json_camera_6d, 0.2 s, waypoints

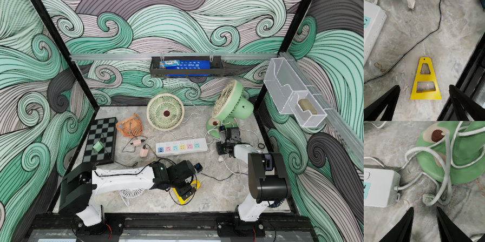R 223 146 960, -13 10 99, 97 -18 14, 42. L 27 289 777, 43 39 82, 50 65 -57, 88. Camera 867, -2 -65 -76
{"right": {"position": [0.223, 0.146, 0.960], "rotation": [-0.189, -0.979, 0.075, 0.974, -0.178, 0.142], "gripper": 0.042}, "left": {"position": [0.027, 0.289, 0.777], "rotation": [0.753, -0.653, -0.083, 0.501, 0.651, -0.571], "gripper": 0.088}}

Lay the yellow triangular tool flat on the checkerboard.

{"right": {"position": [0.229, 0.113, 0.893], "rotation": [-0.151, -0.988, 0.029, 0.984, -0.147, 0.103], "gripper": 0.042}, "left": {"position": [0.032, 0.323, 0.817], "rotation": [0.763, -0.645, -0.055, 0.509, 0.650, -0.564], "gripper": 0.088}}
